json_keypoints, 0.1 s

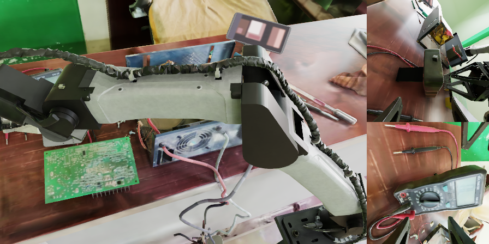R 318 95 90, 68 13 -72, 73 -5 68, 51. L 414 190 102, -11 -95 -30, -66 -15 73, 66. Camera -81 3 573, 55 -25 -80, -26 -96 12
{"right": {"points": [236.6, 79.6, 176.9, 292.0, 97.1, 66.1, 343.9, 93.3, 114.0]}, "left": {"points": [427.5, 304.0, 137.9, 385.6, 183.7, 133.1, 442.5, 197.0, 70.4]}}

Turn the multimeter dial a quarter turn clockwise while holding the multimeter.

{"right": {"points": [238.8, 80.2, 176.3, 294.1, 97.4, 65.4, 345.8, 93.7, 113.0]}, "left": {"points": [422.9, 285.2, 138.6, 380.6, 165.2, 133.3, 437.9, 178.0, 71.5]}}
